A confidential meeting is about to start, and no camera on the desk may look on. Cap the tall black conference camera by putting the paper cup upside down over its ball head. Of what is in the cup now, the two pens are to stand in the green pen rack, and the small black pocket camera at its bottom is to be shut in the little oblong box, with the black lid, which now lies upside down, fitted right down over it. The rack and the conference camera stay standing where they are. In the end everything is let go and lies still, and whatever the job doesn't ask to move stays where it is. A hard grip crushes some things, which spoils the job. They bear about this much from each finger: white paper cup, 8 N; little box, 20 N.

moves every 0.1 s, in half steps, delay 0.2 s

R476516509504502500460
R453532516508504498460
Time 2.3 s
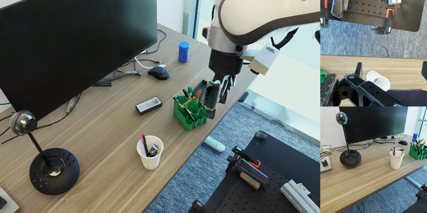C549 R536631352494595470449471419088e618528291

R433546521510508498460
R421554524512508495460
R415556528512510493467
R413552532512510493478
R413550534512510493488
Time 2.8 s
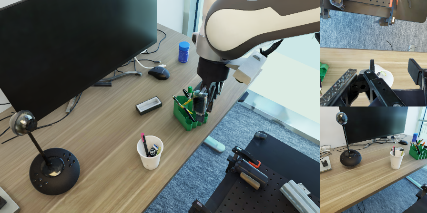C549 R528637354493597476446476419049e613529294

R414550538514510493500
R416550538514510493500
R416550538514510493500
R414552538514510491500
R416550538514510491500
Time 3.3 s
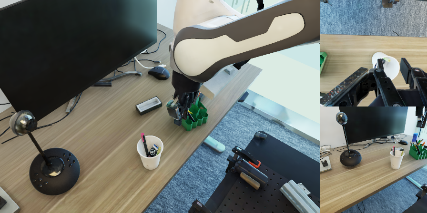C549 R513647358494598483441483421032e600531301

R414552538514510493500
R412552538512510493500
R418550536512508493500
R435536531510506494500
R443532529508506496500
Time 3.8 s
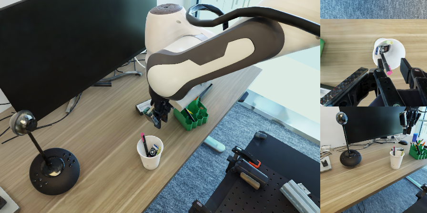C549 R499657363497600491437491423032e587536307

R449524526508506496500
R455520524508506496500
R459518522508506496500
R467514517506504498500
R471512515506504498500
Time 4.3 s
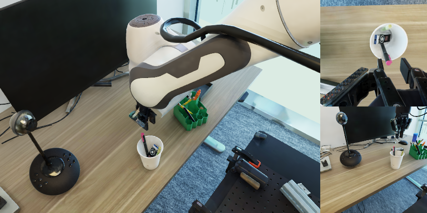C549 R490663366499600496435496424032e579541311

R475510517506504498500
R477510517506504498500
R479508515506504498500
R481508515504504496500
R481508515504502496500
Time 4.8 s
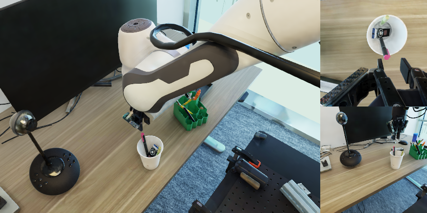C549 R486665368499600498434497425032e575544313

R485506515
R489504513
R494502510
R496498508
R496498508
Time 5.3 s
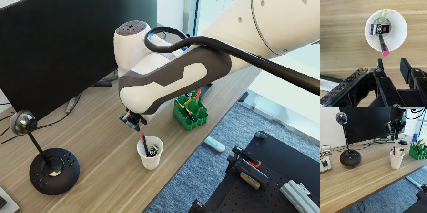C549 R484667368499600498433498425032e573545313

R496496508
R498498506
hold
hold
hold
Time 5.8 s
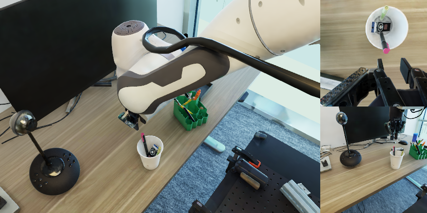C549 R483666369500600500433500426032e572546313

hold
hold
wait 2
R504528498500508500500
R506550496500514500500
R506558496502516502500
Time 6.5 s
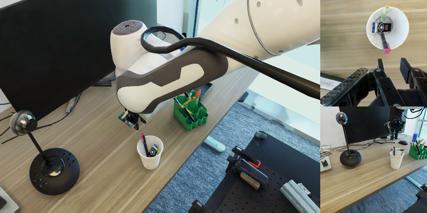C549 R484667370501600499432500426032e572546314

R504562496502514502500
R504556494502510504500
R502546494502508504500
R502534496502506504500
R502528496500504506500
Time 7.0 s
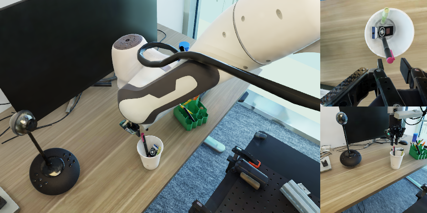C549 R485676369503600499427502432032e568549315

R502524498500504506500
R502522498500502506500
R502522496
R502518496
R502516496
